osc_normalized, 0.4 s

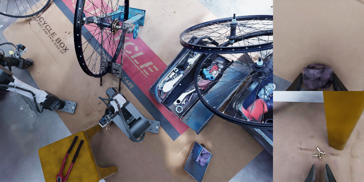R -39 -79 30, -73 37 -58, 48 88 -5, 15. L 225 578 20, 33 -8 -94, -22 -98 1, 50. Camera 24 -340 1013, 16 15 -98, 22 -97 -11

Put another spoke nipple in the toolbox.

[-0.021, 0.014, -0.024, 0.003, 0.002, 0.044, 0.70, 0.000, 0.000, 0.000, 0.000, 0.000, 0.000, 0.83]
